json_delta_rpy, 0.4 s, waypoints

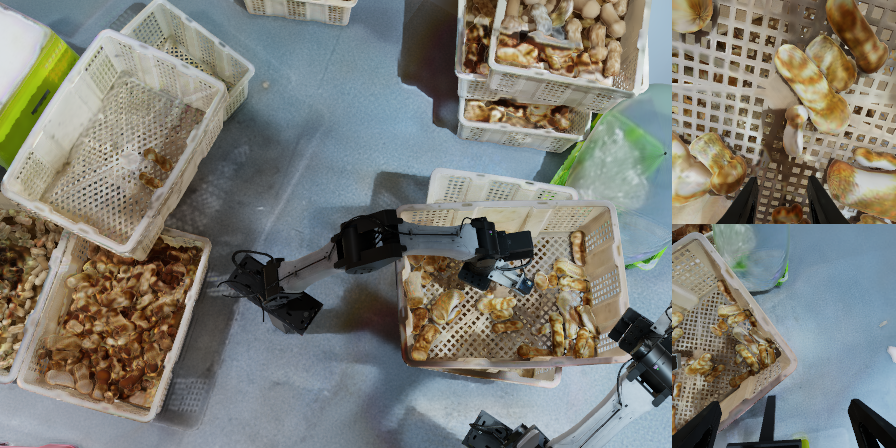R 279 -362 679, 46 -2 -89, -3 -100 1, 94. L 286 -52 398, 3 -17 -99, -100 -6 -2, 37. Camera -241 -17 2209, 24 16 -96, 56 -83 0

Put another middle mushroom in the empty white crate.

{"right": {"position": {"x": 0.0, "y": 0.1, "z": 0.0}}, "left": {"position": {"x": -7.1, "y": -11.0, "z": -26.2}, "rotation": {"roll": -1.6, "pitch": 1.2, "yaw": -1.6}, "grip": 0.38}}
